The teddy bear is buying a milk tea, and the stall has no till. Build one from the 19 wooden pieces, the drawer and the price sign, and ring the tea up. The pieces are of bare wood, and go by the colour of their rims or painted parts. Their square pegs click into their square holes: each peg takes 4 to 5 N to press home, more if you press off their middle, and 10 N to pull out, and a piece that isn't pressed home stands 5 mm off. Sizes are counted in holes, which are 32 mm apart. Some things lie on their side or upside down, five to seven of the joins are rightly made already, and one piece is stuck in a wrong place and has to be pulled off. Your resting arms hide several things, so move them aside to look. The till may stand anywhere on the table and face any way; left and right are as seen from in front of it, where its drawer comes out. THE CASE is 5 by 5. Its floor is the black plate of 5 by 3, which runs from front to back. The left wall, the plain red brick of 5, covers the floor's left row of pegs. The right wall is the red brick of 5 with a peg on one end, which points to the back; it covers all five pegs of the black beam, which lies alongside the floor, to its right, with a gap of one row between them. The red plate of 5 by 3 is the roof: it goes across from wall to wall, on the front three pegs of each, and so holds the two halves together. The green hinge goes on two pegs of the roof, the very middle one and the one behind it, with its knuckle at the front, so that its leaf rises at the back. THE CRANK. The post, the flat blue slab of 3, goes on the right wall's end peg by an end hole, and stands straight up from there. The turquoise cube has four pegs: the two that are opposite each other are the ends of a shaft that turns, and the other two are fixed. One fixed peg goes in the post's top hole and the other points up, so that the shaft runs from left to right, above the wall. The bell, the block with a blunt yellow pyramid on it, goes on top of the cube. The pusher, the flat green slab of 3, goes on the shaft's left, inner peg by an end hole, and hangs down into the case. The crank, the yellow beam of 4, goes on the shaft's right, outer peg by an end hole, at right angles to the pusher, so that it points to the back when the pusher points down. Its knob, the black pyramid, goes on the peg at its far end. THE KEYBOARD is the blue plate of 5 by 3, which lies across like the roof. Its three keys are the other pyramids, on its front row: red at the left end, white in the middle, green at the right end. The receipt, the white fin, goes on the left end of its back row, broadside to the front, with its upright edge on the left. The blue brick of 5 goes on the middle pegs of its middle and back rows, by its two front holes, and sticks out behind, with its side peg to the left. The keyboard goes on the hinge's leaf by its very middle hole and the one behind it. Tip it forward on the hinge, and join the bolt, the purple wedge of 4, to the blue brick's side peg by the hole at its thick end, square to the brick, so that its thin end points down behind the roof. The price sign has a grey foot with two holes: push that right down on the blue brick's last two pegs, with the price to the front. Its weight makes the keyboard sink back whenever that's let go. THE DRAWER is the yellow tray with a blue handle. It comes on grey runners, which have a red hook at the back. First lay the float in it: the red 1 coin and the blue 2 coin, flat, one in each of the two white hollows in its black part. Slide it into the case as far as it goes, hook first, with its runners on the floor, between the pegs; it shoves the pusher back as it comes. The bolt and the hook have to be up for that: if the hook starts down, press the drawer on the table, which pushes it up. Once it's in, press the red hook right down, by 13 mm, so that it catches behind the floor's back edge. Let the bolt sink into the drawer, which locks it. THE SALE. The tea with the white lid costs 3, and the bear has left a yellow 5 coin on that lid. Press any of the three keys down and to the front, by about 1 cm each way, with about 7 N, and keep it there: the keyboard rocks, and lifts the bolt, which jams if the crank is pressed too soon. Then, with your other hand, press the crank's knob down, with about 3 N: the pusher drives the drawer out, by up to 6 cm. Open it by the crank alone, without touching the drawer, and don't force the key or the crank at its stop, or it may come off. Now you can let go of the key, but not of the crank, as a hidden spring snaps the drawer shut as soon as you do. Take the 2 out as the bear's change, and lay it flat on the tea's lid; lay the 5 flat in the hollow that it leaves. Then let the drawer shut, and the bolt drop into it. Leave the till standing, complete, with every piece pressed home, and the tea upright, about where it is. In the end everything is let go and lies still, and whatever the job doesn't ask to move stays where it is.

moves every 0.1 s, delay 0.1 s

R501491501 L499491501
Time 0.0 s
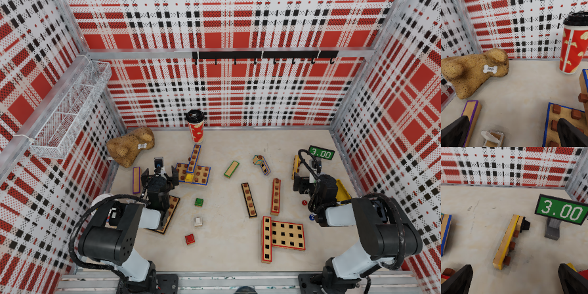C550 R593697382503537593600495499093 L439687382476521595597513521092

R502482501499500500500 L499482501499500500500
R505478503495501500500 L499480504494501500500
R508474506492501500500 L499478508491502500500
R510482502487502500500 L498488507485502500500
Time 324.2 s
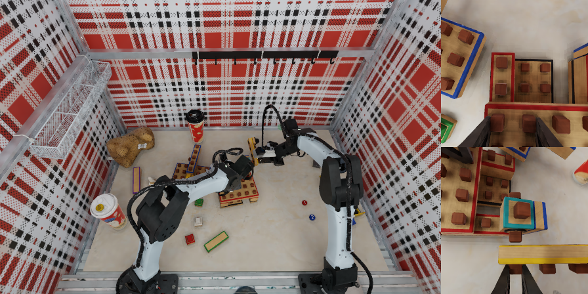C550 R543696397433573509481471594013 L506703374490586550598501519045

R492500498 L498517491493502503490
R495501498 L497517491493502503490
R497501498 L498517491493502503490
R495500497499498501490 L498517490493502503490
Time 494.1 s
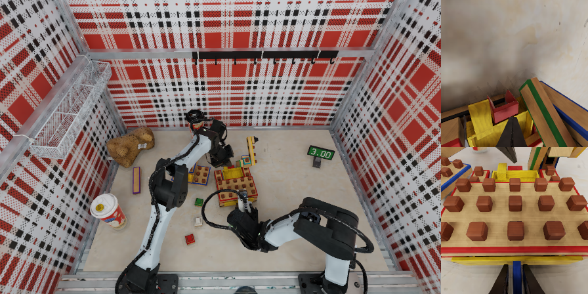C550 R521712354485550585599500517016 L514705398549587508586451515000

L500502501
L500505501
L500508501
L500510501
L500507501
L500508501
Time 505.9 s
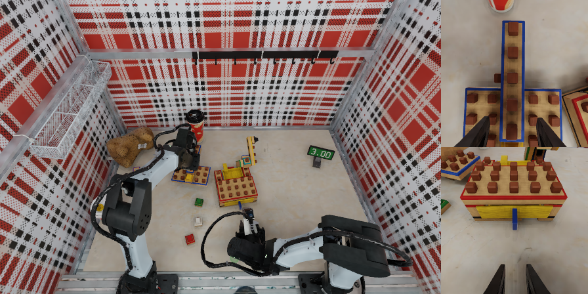C550 R525708334486550585599499517023 L470694393508586550599500483049

L499523502
L499524501
L498526500
L498527500497499501500
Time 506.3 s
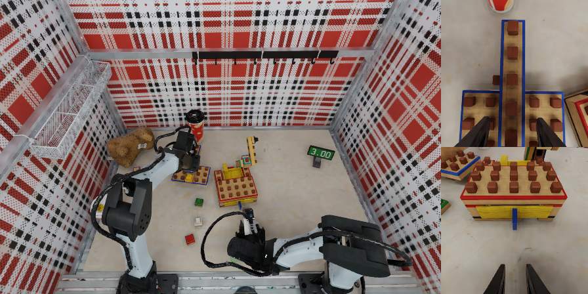C550 R525708334486550585599499517023 L470696394509585552599500484049

L498528499497499501500
L498528499497499501500
L498525499497499501500
L499522499497500501500
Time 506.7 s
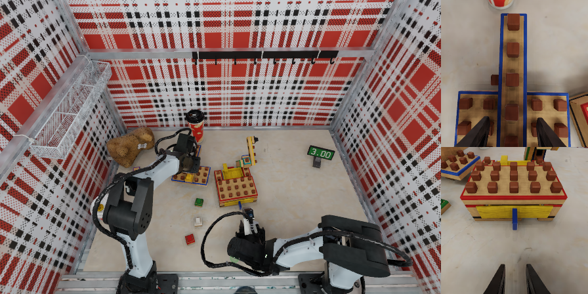C550 R525708334486550585599499517023 L470699394508585552599500484049

L499519499497500501500
L499518498496500501500
L498519497496500501500
L498519497496500501500
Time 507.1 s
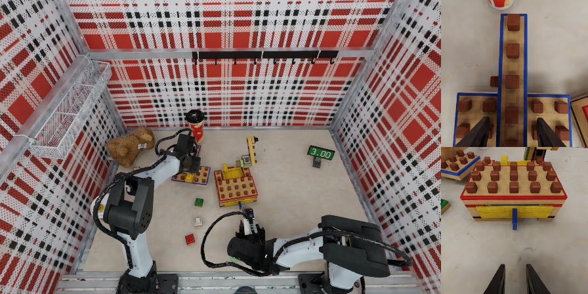C550 R525708334486550585599499517023 L470700395508585552599500484049

L499519497496500501500
L499519497496500501500
L498519497496500501500
L498519497496500501500
L499519497496500501500
L498519497496500501500
L498519497496500501500
L498519497496500501500
L499519497496500501500
L498519497496500501500
L498517497496500501500
L499513498497500500500
L499512498
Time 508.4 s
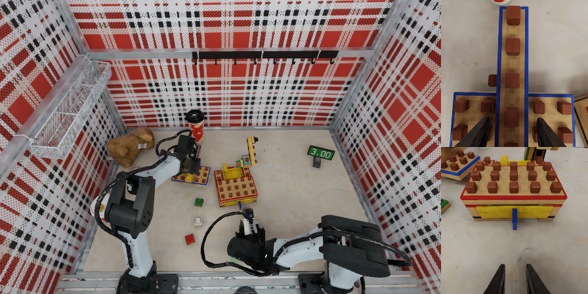C550 R525708334486550585599499517023 L470701394508585551599500484049

L499512498
L499512498
L499512498
L499512498
L499511498
L499508498
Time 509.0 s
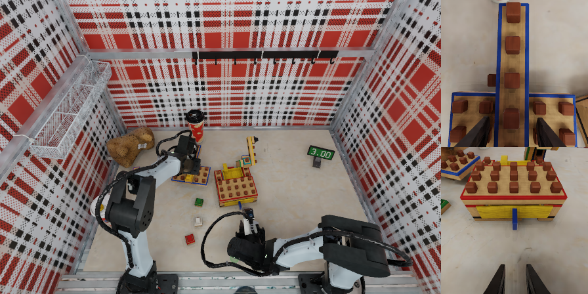C550 R525708334486550585599499517023 L470703394508586551599501484049

L499507498
L499507498
L499506499
L500505499
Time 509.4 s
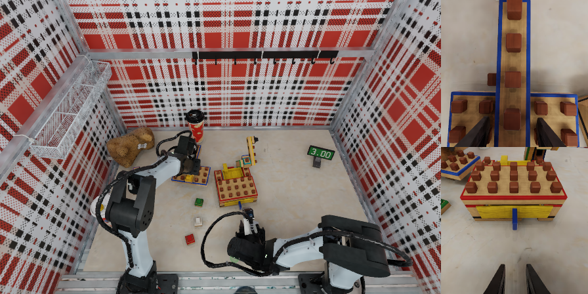C550 R525708334486550585599499517023 L470703394508586550599501484049

L500505499
L500505499
L500506499
L500506499
L500505498
L500503499
L500503499
L500502499
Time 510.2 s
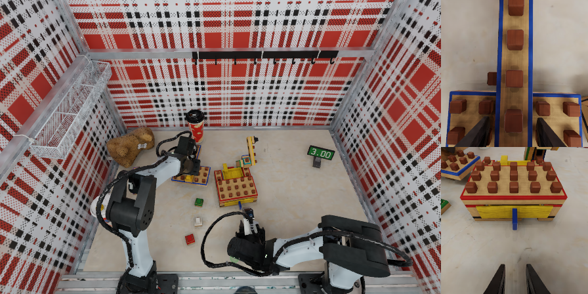C550 R525708334486550585599499517023 L469704394507586550599501484049

L500502499
L500502499
L500502499
L500502499
L500502499
L500502499
L501502500
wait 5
L501499500500500500468
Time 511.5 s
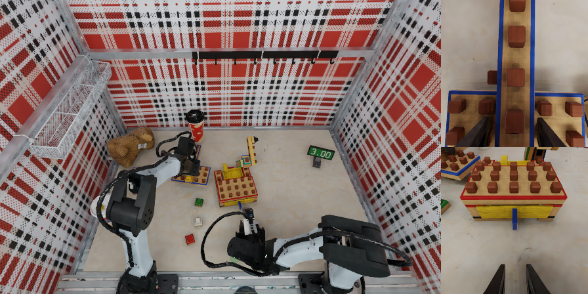C550 R525708334486550585599499517023 L469705394507587549599501484049

L501499500500500500468
L501499500500500500483
L500499500500500500487
L500499500500500500487
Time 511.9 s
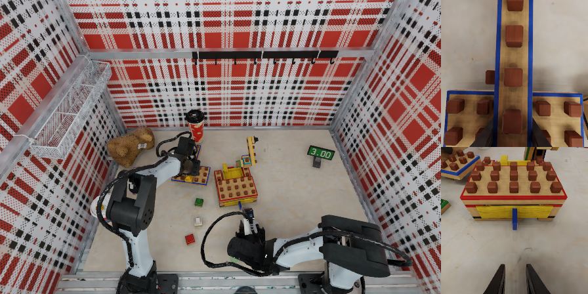C550 R525708334486550585599499517023 L470705394508587549599500484031

L500499500500500500487
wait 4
L500490501
L499481502
L498464502
L497446505
L508429505503498499490
L519418503503496498490
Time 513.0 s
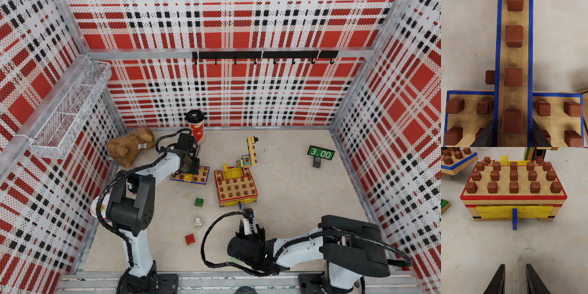C550 R525708334486550585599499517023 L469700393507589544599500484031

L535421496502493498490
L548430488500490499490
L548452481499488500490
L539473478497487501490
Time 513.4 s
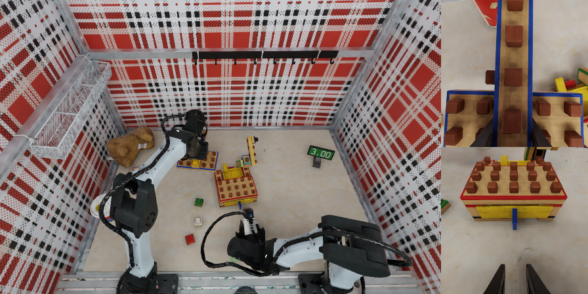C550 R525708334486550585599499517023 L482677395508588548599498488031

L529487478495485503490
L525489479497485503490
L527484482501484503490
L529481481504485502490
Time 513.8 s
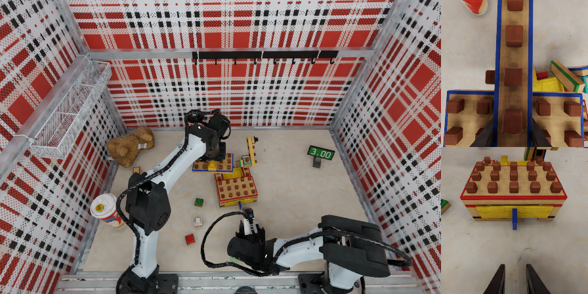C550 R525708334486550585599499517023 L497675387502591542600499498031

L531483480505486502490
L530487479506486502490
L526490480506486502490
L514490487506488502490
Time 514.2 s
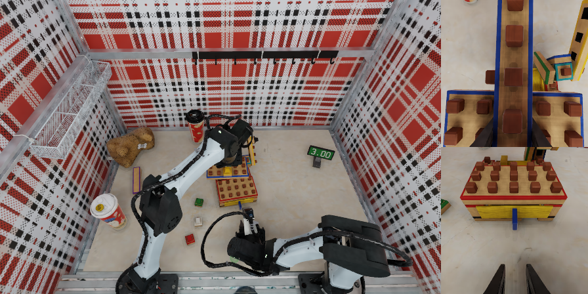C550 R525708334486550585599499517023 L511674379498590543600500506031

L509494491507489502490
L507495493508490502490
L506497495508491502490
L506501496507493502490
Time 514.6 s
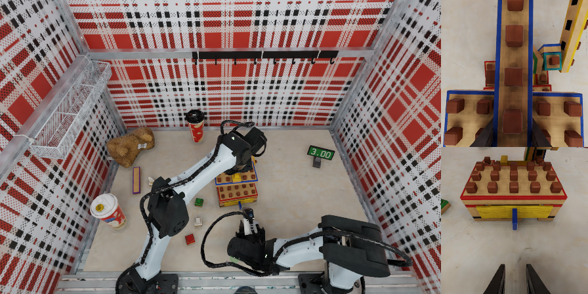C550 R525708334486550585599499517023 L516675375495590544599500512031

L505501496506494502490
L501503500506495502490
L498502504506496502490
L496502505506497502490
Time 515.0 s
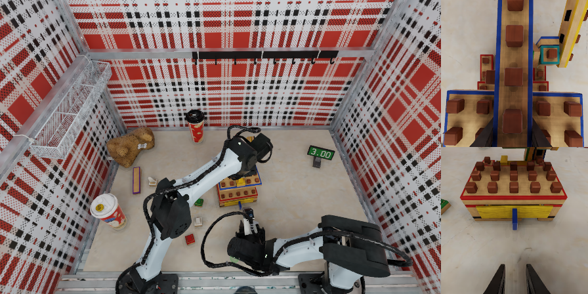C550 R525708334486550585599499517023 L518678372493589544599500515031

L496500506506497502490
L497498506507498501490
L497497506507498501490
L496494505506498501490
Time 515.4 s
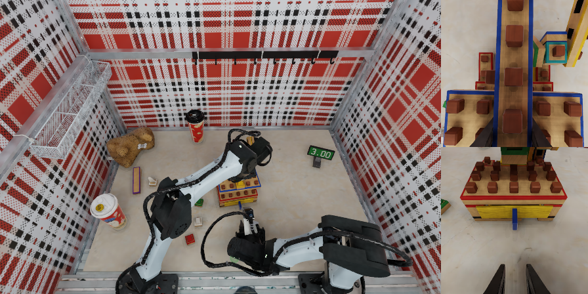C550 R525708334486550585599499517023 L518683372492590544599501516031

L497488506507498501490
L497486506507498500490
L497486505507498501490
L496486505507498501490
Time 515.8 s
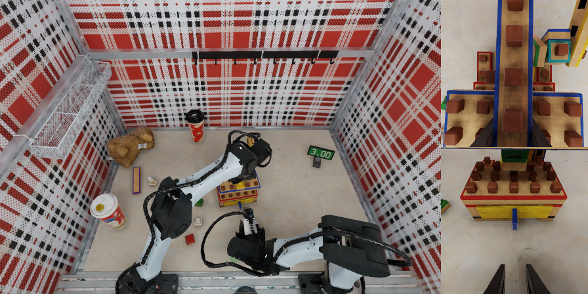C550 R525708334486550585599499517023 L518683372492589544599501516031

L496486504506498501490
L496486504506498501490
L496486504506498501490
L495486504506498501490
L495486504506498501490
L496487503506498501490
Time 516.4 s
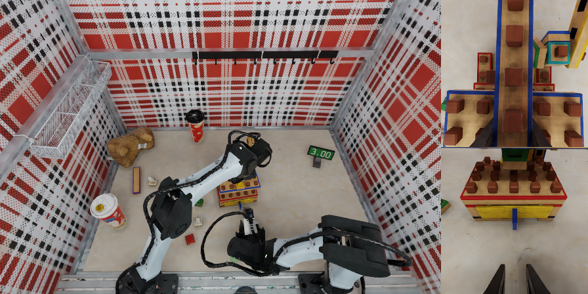C550 R525708334486550585599499517023 L518683373492589545599501516031

L497487503505499501490
L497488503505499501490
L497488502505499500490
L498488502505499500490
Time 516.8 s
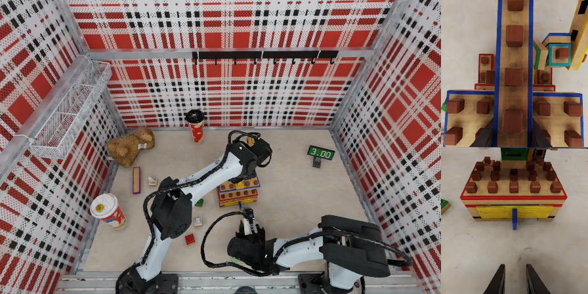C550 R525708334486550585599499517023 L518683373491589545599501517031

L498488502504499500490
L498487502504499500490
L497487502505499500490
L498487502505499500490
L497487502504499500490
L497487502504499500490
L497487502504499500490
L497487502504499500490
L497487502504499500490
L498487502504499500490
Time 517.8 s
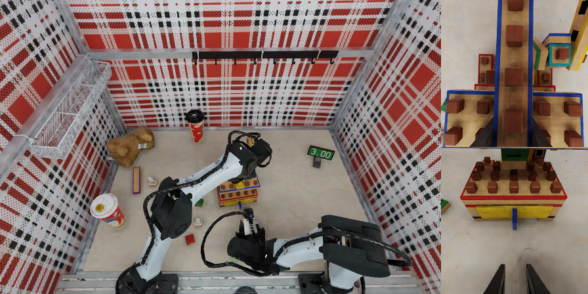C550 R525708334486550585599499517023 L518683373491588546599501517031

L498488501504500500490
L499489500503500500490
L500489500
L500489500
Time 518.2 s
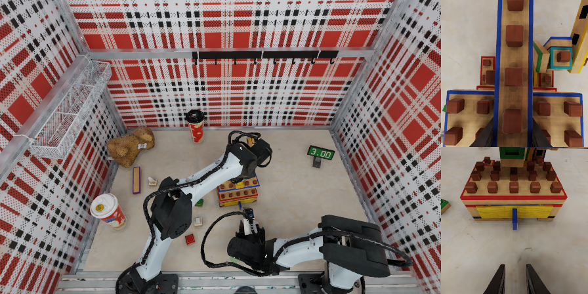C550 R525708334486550585599499517023 L517683374490588547598502518031

L500489500
L500489500
L500489500
L500490500
L500491500
L500493500
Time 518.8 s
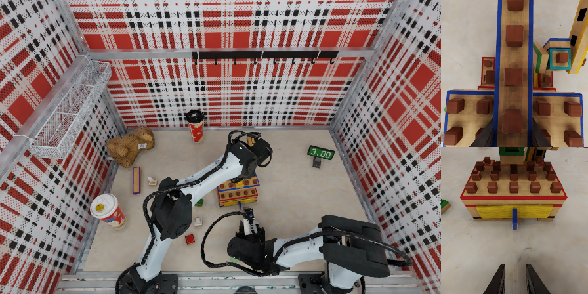C550 R525708334486550585599499517023 L517681373490587548598502518031

L501496500
L501498500
L501498500
hold
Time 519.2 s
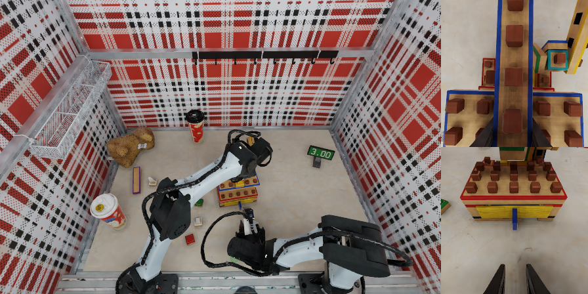C550 R525708334486550585599499517023 L517680373490587548598502518031

hold
L500500500
L501502500
L501504500
L501506500
L501508500
L501510500
L500512499
L500512499
L500511499
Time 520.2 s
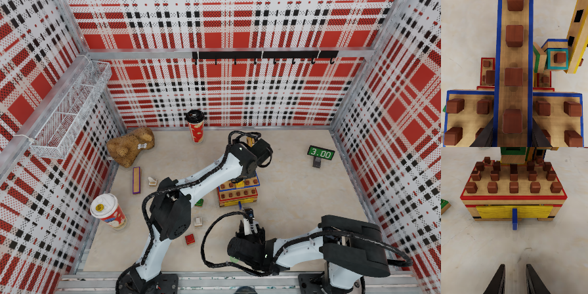C550 R525708334486550585599499517023 L518682373490587548598502517031

L501510500
L501510500
L501510500
L500509499
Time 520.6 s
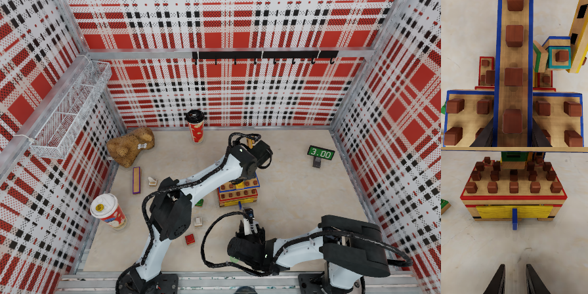C550 R525708334486550585599499517023 L518684373490587548598502517031

L500508499
L500507499
L500506499
L500506499
